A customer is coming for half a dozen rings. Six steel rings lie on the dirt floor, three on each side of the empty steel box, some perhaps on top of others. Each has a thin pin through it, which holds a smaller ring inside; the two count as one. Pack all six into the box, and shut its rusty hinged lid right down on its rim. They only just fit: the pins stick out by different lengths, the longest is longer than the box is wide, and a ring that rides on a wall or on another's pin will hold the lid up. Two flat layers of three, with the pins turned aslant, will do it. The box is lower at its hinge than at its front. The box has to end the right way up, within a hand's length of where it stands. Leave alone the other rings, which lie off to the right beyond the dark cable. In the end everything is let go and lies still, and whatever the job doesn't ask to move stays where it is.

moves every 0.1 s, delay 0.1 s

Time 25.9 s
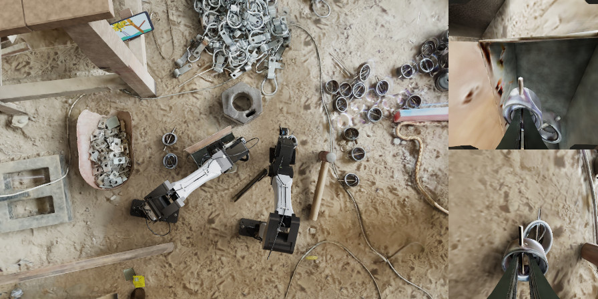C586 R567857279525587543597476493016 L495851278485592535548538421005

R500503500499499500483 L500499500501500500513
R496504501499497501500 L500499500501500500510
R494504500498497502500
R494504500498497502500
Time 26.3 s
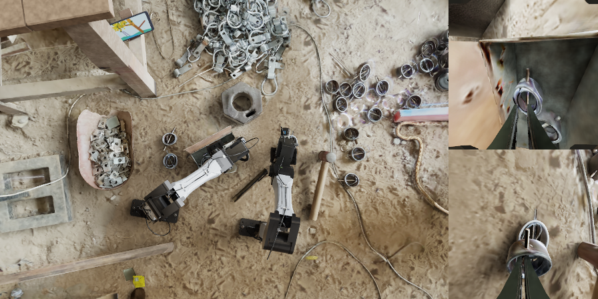C586 R568856279527586543596474492005 L495851278485592535548538421016

R494504500499497502496
R492485505502497501496 L504480502502500498500
R489467508504497501496 L509461504504500495500
R482456506502490498496 L501448492507493487500
R479444508502484495496 L490443477509485480500
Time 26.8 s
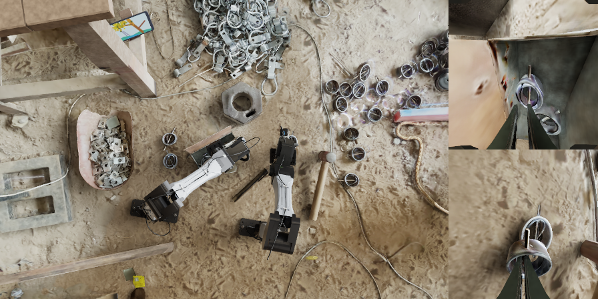C586 R567856276524589539597476494005 L495847278484592535548538421016

R465436514501468489496 L468448461511472470500
R454435515498456486496 L454462450510463463500
R444443512494447483496 L440478454504455461500
R441450511492443483496 L434487462499452459500
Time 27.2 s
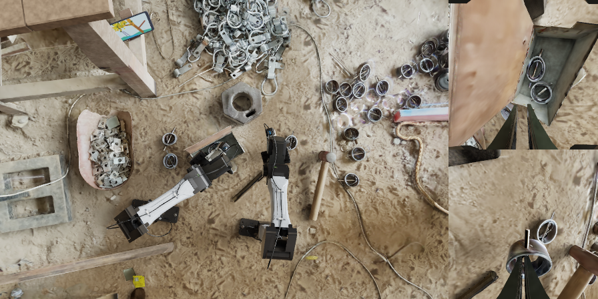C586 R557847275519592536594473520005 L485831270498589545570533437016

R439453509493440484496 L430502476489449463500
R439455509494439485496 L427513485480450467500
R438461506494438485496 L442529506467453475500
R436465504495438487496 L460539520459459479500
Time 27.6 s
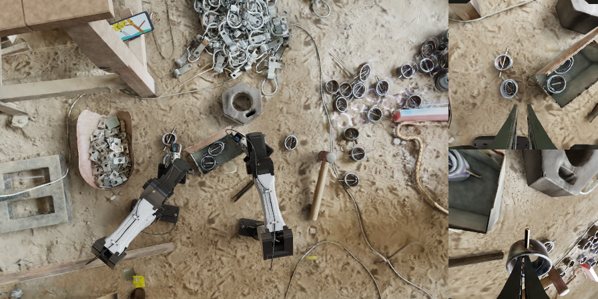C586 R535835275510595530554470578005 L454828263506590543600496495016

R436469503497437489496 L488548524459470483500
R437473502498437491496 L507547522466478485500
R450488499498445493496 L516537506480488489500
R462501495497454494496 L514531495490493492500
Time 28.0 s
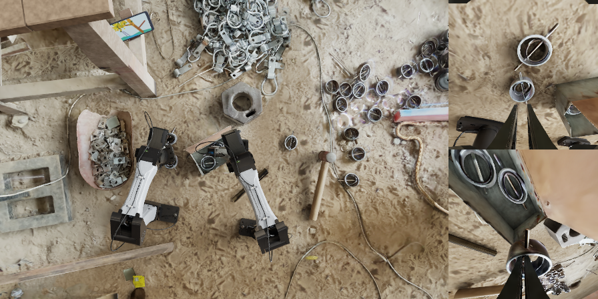C586 R515830275502597525495475597005 L445846268506600501594494533016

R480510496498470496496 L510517490496496495500
R490511498500483498496 L507512487495497496500
R496506498501491499496 L505506492497497497500
R498501496501494499496 L505505494498498497500
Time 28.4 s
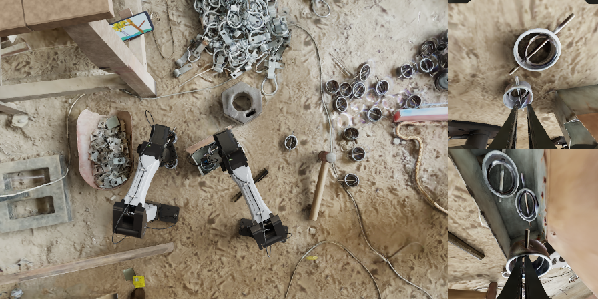C586 R508834274499598522468479592005 L446851268509600498593492537016

R497496498502496500496 L505505494498498497500
R497494498502497500496 L505505494498498498500
R497494498501497500496 L504503495498499498500
R497493498502497500496 L503501497
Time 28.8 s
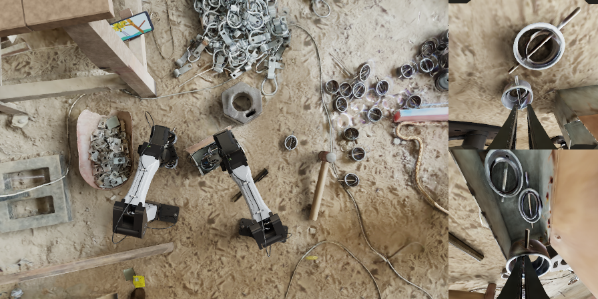C586 R509836274499598521465480592005 L447852267511599497592491539016

R497493498 L502501499
R497493498
R499494499
R500494499
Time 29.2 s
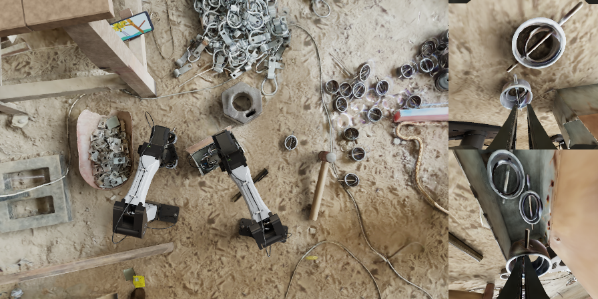C586 R508836273499598521463480591005 L447852266512599496592490539016

R501494500
R501496500
hold
hold
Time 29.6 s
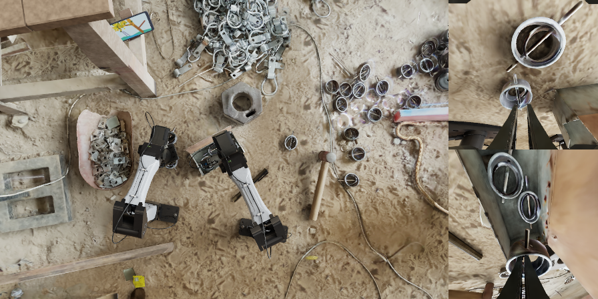C586 R508835273498597522463479590005 L448852266512599496592490539017

hold
R498508499498498497496 L500505497497501501500
R495516498496495495496 L500509495495502502500
R497524499494496494496 L500513495493502502500
R501533501491498493496 L499513496494501502500
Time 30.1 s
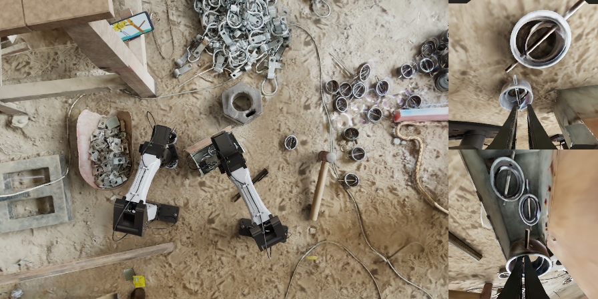C586 R506835273498598522460479589005 L448854265511599493592492538017

R505536502491500493496 L499513497494501501500
R506534502491500494496 L500512498495501501500
R508529502492500495496 L500512498495501501500
R510526502493500495496 L500512499496501501500
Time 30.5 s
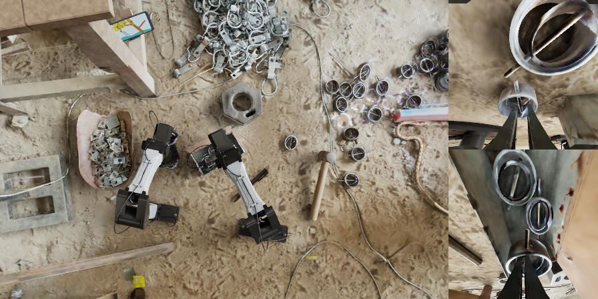C586 R506843272502599514458489590005 L448858264510598486592496539017

R510523502493501495496 L501510499496501501500
R511521502494501496496 L501509498496500501500
R510517503495502496496 L501506499
R509513502496501497496 L501503501
